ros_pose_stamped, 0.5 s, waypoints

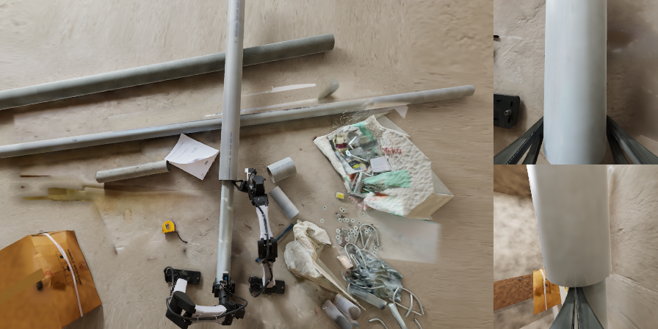R 571 3 128, 31 86 -40, 0 -42 -91, 0. L 16 9 56, 50 18 -84, 7 -98 -17, 77. Camera 378 -85 1459, 23 2 -97, 10 -100 0
right_pose: {position: {x: 0.5712, y: 0.0031, z: 0.1279}, orientation: {x: -0.834, y: 0.082, z: -0.132, w: 0.530}}
right_gripper: {position: 0.0000}
left_pose: {position: {x: 0.0165, y: 0.0094, z: 0.0562}, orientation: {x: -0.960, y: -0.013, z: -0.264, w: 0.092}}
left_gripper: {position: 0.0772}

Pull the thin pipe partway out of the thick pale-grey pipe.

right_pose: {position: {x: 0.5696, y: 0.0025, z: 0.1298}, orientation: {x: -0.833, y: 0.082, z: -0.129, w: 0.532}}
left_pose: {position: {x: -0.0158, y: -0.0047, z: 0.0553}, orientation: {x: -0.961, y: -0.024, z: -0.268, w: 0.065}}
left_gripper: {position: 0.0916}
